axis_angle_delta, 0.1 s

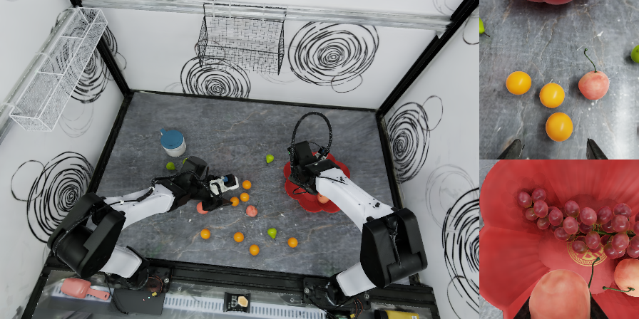R 344 -209 86, 37 -19 -91, -50 -87 -2, 36. L 264 58 73, 19 -72 -67, -97 -26 0, 52. Camera -38 4 896, 48 3 -88, 9 -100 2

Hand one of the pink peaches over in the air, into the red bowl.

right position: -0.8 -1.0 -0.6; rotation: -0.67 0.71 -0.22 2.3; gripper: 2.2
left position: -0.2 0.1 -0.4; rotation: 0.94 0.32 -0.11 1.0; gripper: 5.2
